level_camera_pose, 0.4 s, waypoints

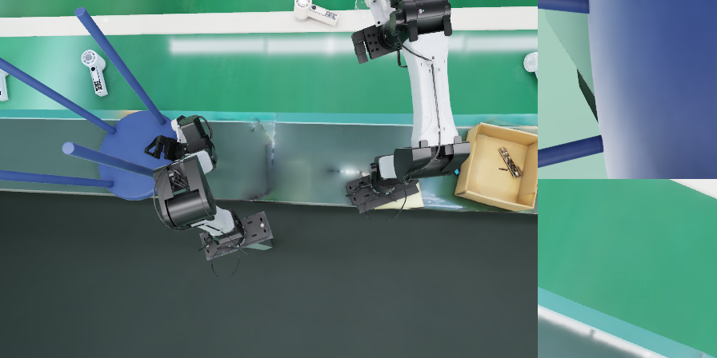R 165 740 492, -14 90 42, 95 0 32, 95. L -455 970 311, -92 39 8, 38 92 -5, 94. Camera 1037, -12 97 22, 99 12 0
R541685373486590542595500532095 L386742328408539508538592495094

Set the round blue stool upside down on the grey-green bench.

L387744329410541511541591494094
